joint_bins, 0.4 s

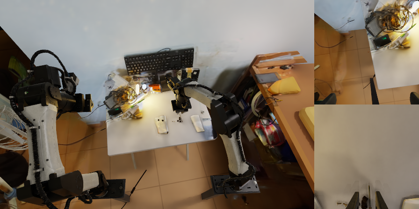R joints 29 131 106 -65 0 23, 388 -93 27, 2 1 -100, 11 -99 0, 22. L joints 13 77 98 -84 7 11, 275 355 301, 47 -1 -88, 1 -100 2, 94. Camera -106 37 848, 56 0 -83, -3 -100 -2

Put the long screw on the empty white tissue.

128 127 126 130 128 128 60 128 128 128 128 128 128 255
